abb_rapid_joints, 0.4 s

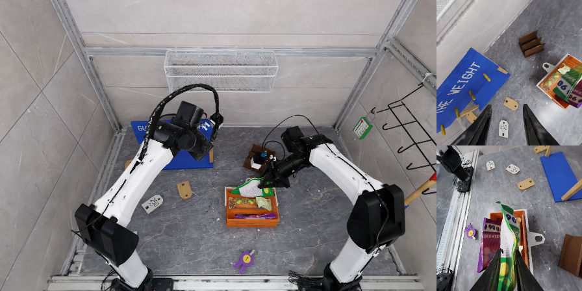R joints 17 100 85 -67 -42 -65, 300 -94 182, -10 68 -73, 99 -3 -17, 19. L joints -27 96 104 -62 0 23, 382 109 291, 54 -29 -79, -70 -68 -23, 46. Camera -121 65 891, 64 -1 -77, -1 -100 1
T_ROB_R: MoveAbsJ [17.5,100.2,85.1,-67.2,-42.0,-64.6], vmax, fine, tool0;
T_ROB_R: g_MoveTo 19.4;
T_ROB_L: MoveAbsJ [-27.1,95.9,103.9,-61.5,0.4,22.9], vmax, fine, tool0;
T_ROB_L: g_MoveTo 46.4;

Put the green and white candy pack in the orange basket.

T_ROB_R: MoveAbsJ [17.6,101.2,84.9,-69.3,-42.8,-65.5], vmax, fine, tool0;
T_ROB_R: g_MoveTo 0.0;
T_ROB_L: g_MoveTo 45.5;
